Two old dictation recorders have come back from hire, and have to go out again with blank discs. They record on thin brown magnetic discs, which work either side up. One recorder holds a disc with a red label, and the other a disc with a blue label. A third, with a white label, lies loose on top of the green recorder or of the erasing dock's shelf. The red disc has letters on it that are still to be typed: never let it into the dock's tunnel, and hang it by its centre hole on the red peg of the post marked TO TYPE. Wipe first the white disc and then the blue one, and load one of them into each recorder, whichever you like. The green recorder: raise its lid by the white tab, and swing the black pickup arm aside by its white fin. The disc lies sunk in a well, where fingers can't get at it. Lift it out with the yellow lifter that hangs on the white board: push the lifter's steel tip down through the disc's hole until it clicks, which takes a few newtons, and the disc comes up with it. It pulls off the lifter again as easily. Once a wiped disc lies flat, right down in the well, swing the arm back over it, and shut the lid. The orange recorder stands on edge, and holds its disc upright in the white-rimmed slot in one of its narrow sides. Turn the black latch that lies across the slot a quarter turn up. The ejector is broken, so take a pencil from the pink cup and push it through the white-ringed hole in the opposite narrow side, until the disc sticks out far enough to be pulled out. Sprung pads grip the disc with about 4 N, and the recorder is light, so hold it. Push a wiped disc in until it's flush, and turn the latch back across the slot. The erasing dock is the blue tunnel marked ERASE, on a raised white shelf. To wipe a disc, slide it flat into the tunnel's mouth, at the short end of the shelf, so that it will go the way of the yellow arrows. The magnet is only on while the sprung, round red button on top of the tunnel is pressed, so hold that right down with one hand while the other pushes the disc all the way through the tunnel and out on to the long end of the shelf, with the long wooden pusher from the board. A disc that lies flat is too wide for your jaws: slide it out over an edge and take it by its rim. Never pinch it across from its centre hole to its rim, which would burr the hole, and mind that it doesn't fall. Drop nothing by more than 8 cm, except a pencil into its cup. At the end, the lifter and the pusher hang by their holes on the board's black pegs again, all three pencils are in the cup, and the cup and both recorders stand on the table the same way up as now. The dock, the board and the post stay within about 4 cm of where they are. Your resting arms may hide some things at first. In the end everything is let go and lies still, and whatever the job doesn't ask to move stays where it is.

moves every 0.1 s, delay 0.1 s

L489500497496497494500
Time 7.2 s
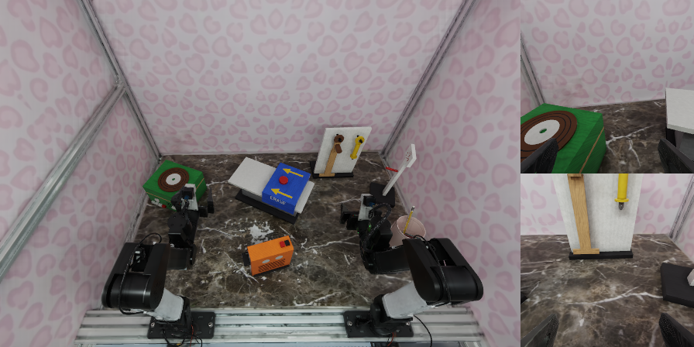C551 R591697373501524597600499500092 L443677378504497600600508496093

L477500494492494489500
L469498492488492484500
L466499492486491481500
L470505494483492480500
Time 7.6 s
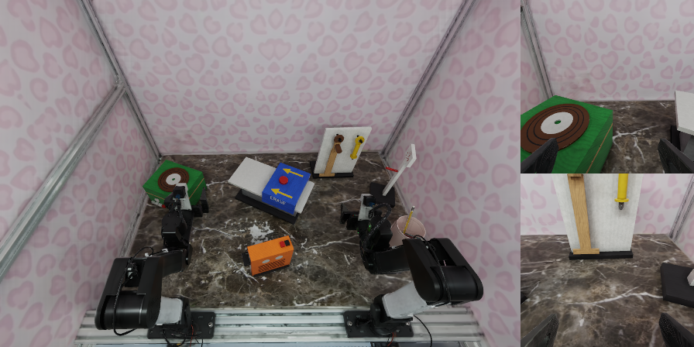C551 R591697373501524597600499500092 L434674375495503600600497505093

L473511496481494479500
L476514497480495479500
L478514498479496478500
L482512500480496478500
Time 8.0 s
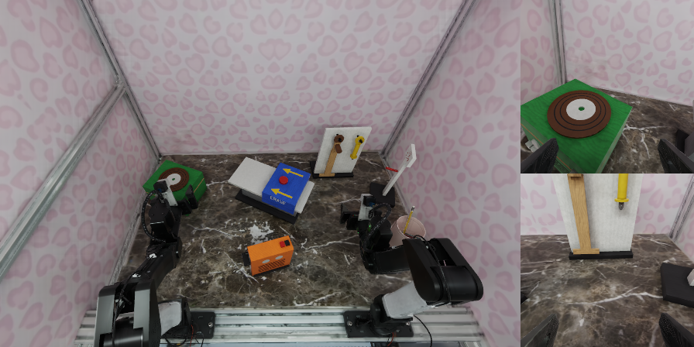C551 R591697373501524597600499500092 L424675375488520597597480516093

L484510500481497478500
L487511501481497478500
L488512503481497477500
L490515504480497477500
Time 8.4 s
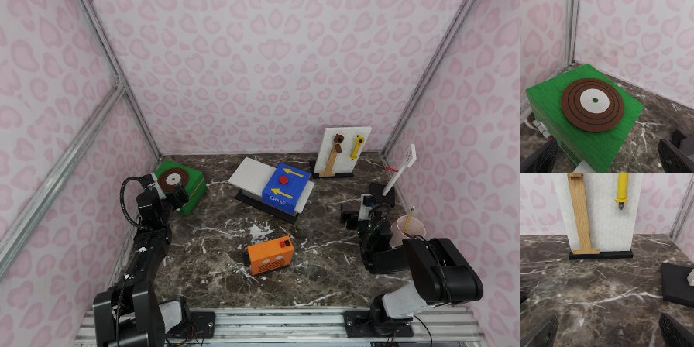C551 R591697373501524597600499500092 L418675376489537592590465525093

L491515504480497477500
L491514503480497477500
L492513502481497477500
L493513501481497477500
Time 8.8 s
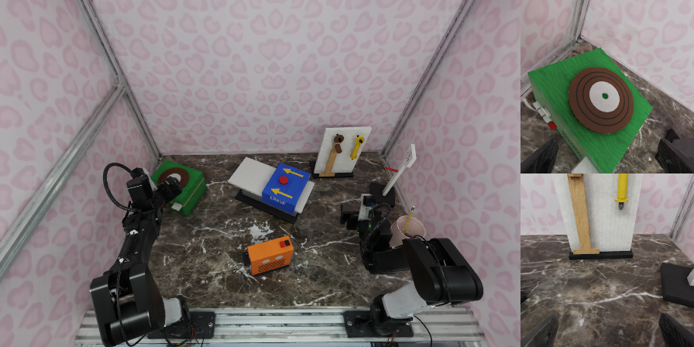C551 R591697373501524597600499500092 L413677380494555583581453537093

L495513501481496477500
L496512501482496477500
L496512501482496477500
L497512501482495476500
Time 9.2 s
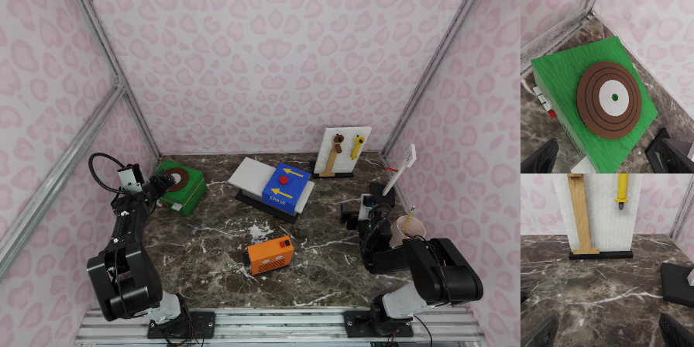C551 R591697373501524597600499500092 L410679382501567575570447547093

L497511502482495476500
L500510501483495477500
L501509499485495479500
L503509497486496481500
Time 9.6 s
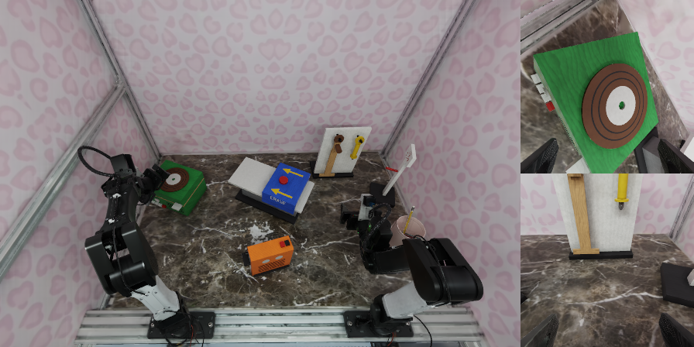C551 R591697373501524597600499500092 L406682386512577563555442560093

L503508497488496483500
L502506498489496484500
L501506499489496484500
L501504499490497485500
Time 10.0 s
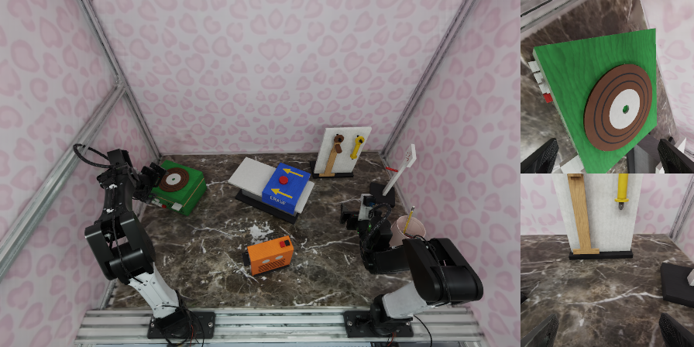C551 R591697373501524597600499500092 L406684387519580557546442567093

L503504497492498489500
L505503494494499492500
L506502493496499494500
L504500495498500495500
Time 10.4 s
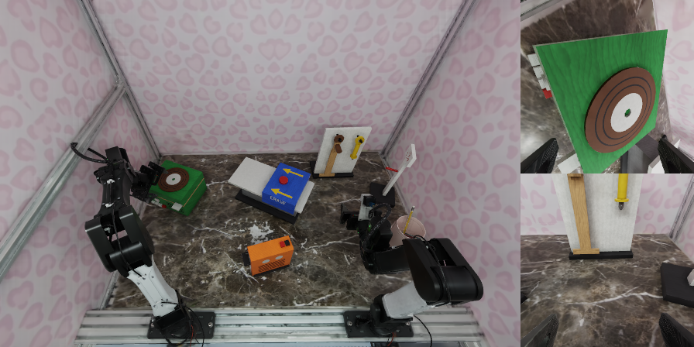C551 R591697373501524597600499500092 L405685388524582552540443572093

L503499497498500496500
L503500497498500496500
L502500498499500497500
L501501498
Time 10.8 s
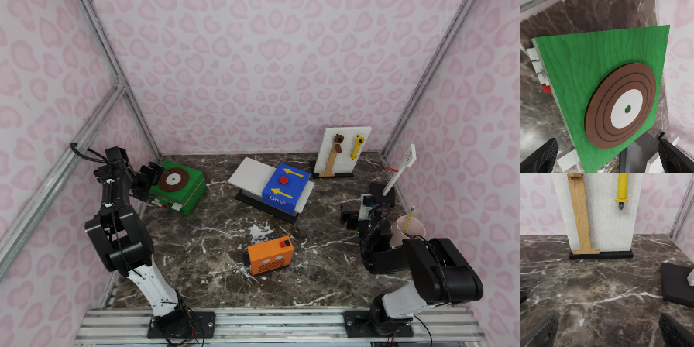C551 R591697373501524597600499500092 L406684387526582552539442572093

hold
hold
hold
hold
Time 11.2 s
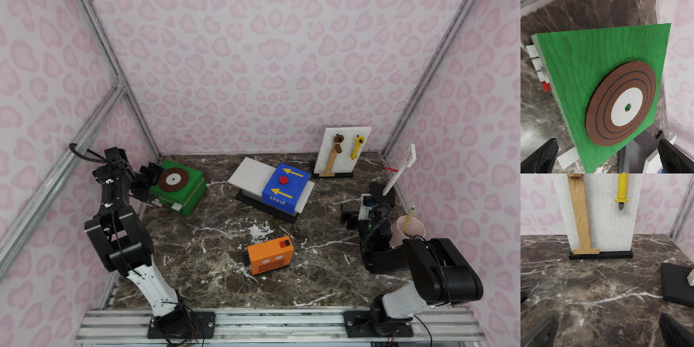C551 R591697373501524597600499500092 L406684387527581552538442572093

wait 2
L501515501
L502530502
L502537502
L501534504
L500523507
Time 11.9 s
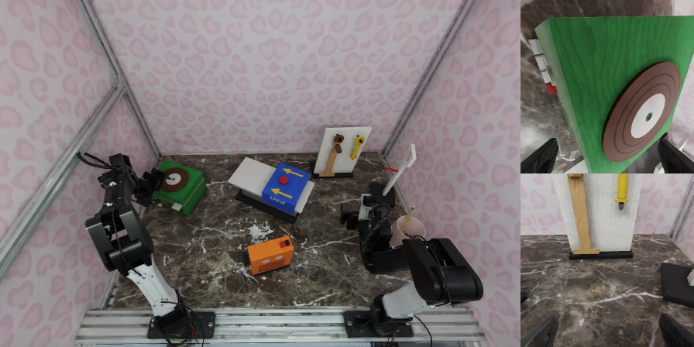C551 R591697373501524597600499500092 L407693386528582549537443574093

L499517507503501503500
L499510506503501502500
L500506504
L501505503
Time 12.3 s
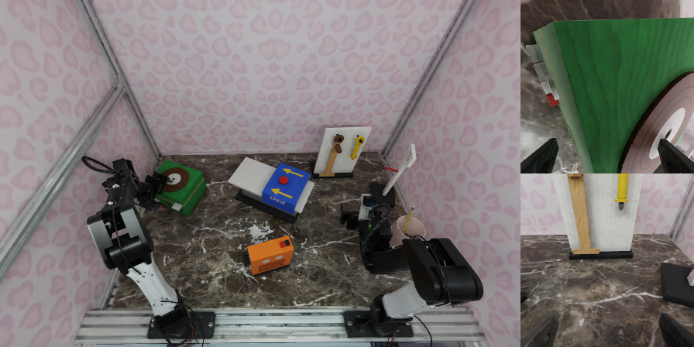C551 R591697373501524597600499500092 L406698387527582551537442573093

L502505501
L498505494
L494505488499500501500
L491505481
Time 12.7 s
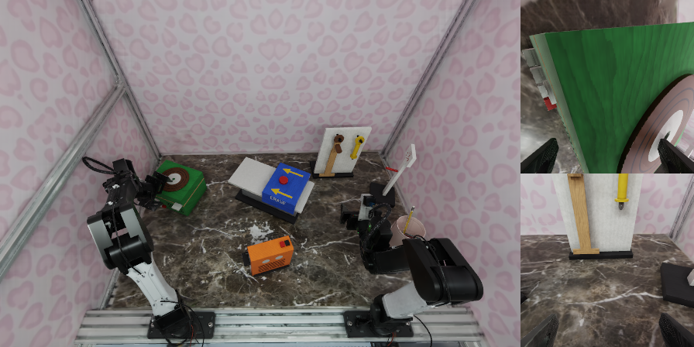C551 R591697373501524597600499500092 L406698388528581552537441572093

L489504476498500502500
L487503472497499503500
L487503470496499504500
L488503470496500504500
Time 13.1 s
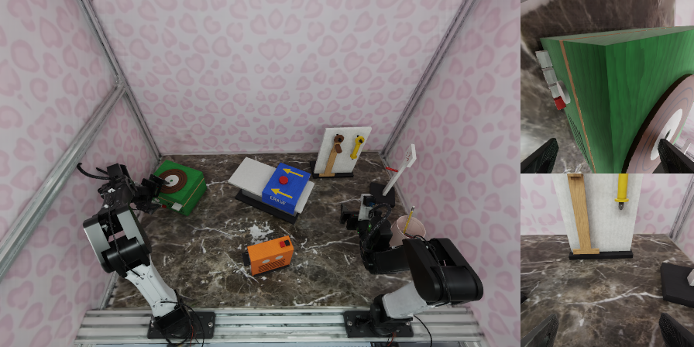C551 R591697373501524597600499500092 L403698384529578555536438570093

L489503470496500504500
L489503469495500504500
L489503469495500503500
L493503474495501503500
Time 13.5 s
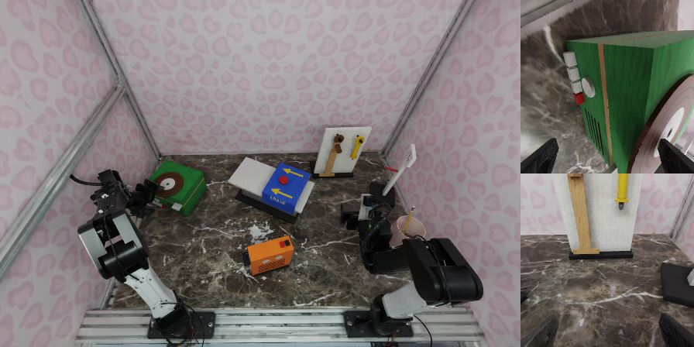C551 R591697373501524597600499500092 L400698379528578555536438570093

L497503480495501503500
L500492484496501503500
L501481486497501502500
L502479488503500499500
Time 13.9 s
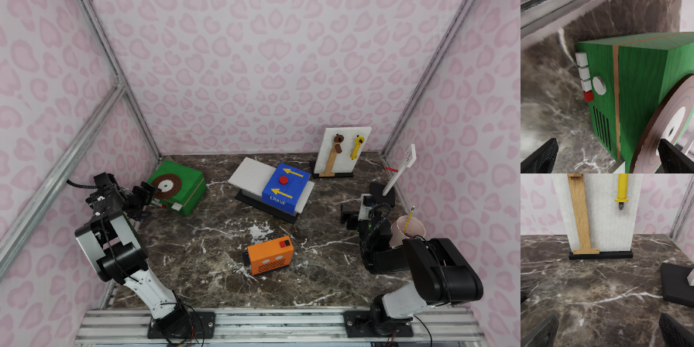C551 R591697373501524597600499500092 L399698376528579555536438570093

L501477493511500496500
L502477499519501494500
L504478504524502492500
L505477508527502492500
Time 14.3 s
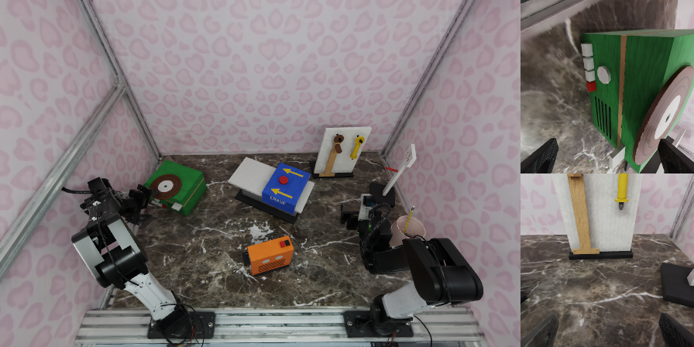C551 R591697373501524597600499500092 L399696372532574559530433568093

L505474511529502492500
L504470512530502492500
L503468514531502492500
L502467513531502493500
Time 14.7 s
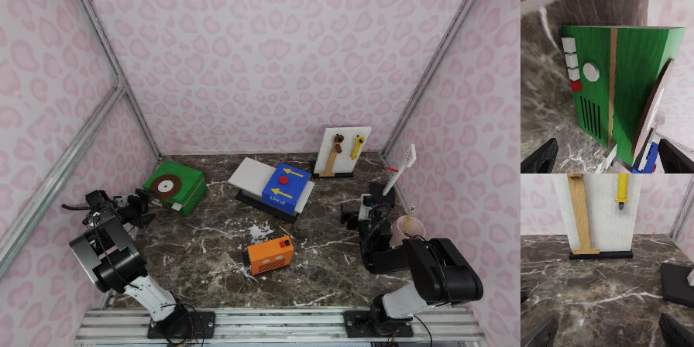C551 R591697373501524597600499500092 L400696374540553575518415550093

L502467512530502493500
L501466511529502495500
L501467510527502496500
L500471509524502496500
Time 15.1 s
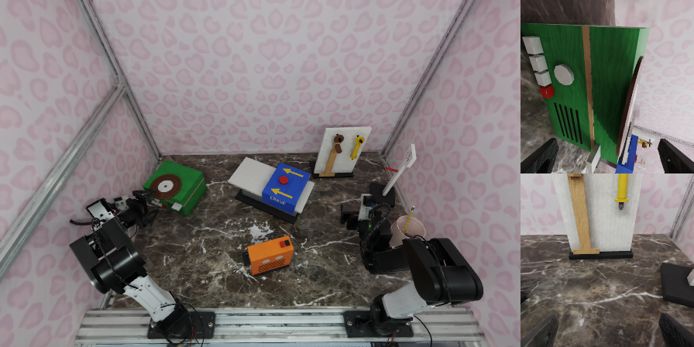C551 R591697373501524597600499500092 L401693376543533584509406532093

L500475507522502497500
L500479506520502497500
L502479505518502498500
L502478504518502499500
